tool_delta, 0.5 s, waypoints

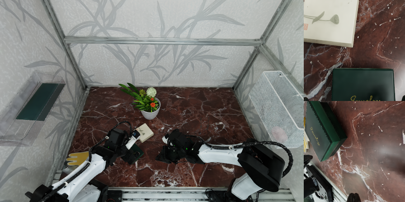R 40 825 290, -73 68 2, 68 73 -5, 0. L -98 811 340, 39 80 45, 71 4 -70, 95. Camera 885, 1 77 63, 100 -1 0

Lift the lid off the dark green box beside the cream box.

R500487501504499498500 L500504501498500502500
